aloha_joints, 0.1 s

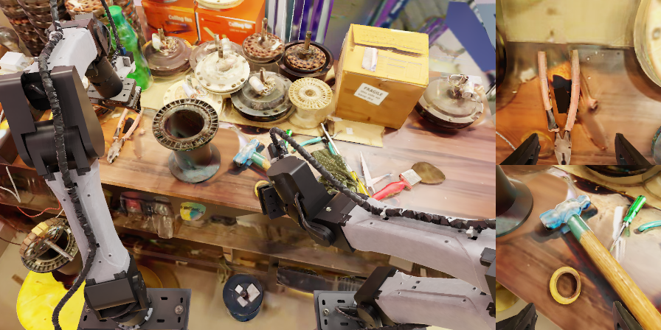R joints 46 68 25 -2 18 17, 249 -49 69, 68 26 -68, 36 -93 0, 67. L joints 14 125 109 -63 4 22, 460 329 89, 20 -2 -98, -15 -99 -1, 66. Camera -102 11 686, 55 0 -84, 1 -100 1
[0.236, 2.180, 1.908, -1.104, 0.072, 0.379, 0.70, 0.801, 1.191, 0.429, -0.037, 0.312, 0.302, 0.72]

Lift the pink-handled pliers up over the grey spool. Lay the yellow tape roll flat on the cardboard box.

[0.257, 2.208, 1.929, -1.089, 0.081, 0.384, 0.71, 0.824, 1.225, 0.415, 0.019, 0.344, 0.332, 0.74]
